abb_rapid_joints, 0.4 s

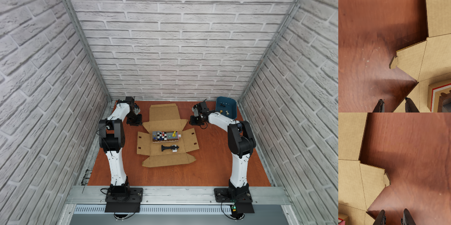R joints 18 119 86 -28 -12 15, 465 -113 60, 37 34 -86, 16 -94 -31, 22. L joints 2 121 99 -62 14 1, 432 271 77, 9 -23 -97, -1 -97 23, 22. Camera -124 64 901, 63 -1 -78, 0 -100 1
T_ROB_R: MoveAbsJ [18.3,118.7,85.5,-27.9,-11.7,15.5], vmax, fine, tool0;
T_ROB_R: g_MoveTo 21.9;
T_ROB_L: MoveAbsJ [1.7,121.3,98.9,-61.8,13.6,1.0], vmax, fine, tool0;
T_ROB_L: g_MoveTo 22.0;

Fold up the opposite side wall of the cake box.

T_ROB_R: MoveAbsJ [18.2,119.9,86.9,-24.4,-12.6,14.6], vmax, fine, tool0;
T_ROB_R: g_MoveTo 22.5;
T_ROB_L: MoveAbsJ [3.5,125.0,102.1,-58.6,18.3,2.0], vmax, fine, tool0;
T_ROB_L: g_MoveTo 22.4;
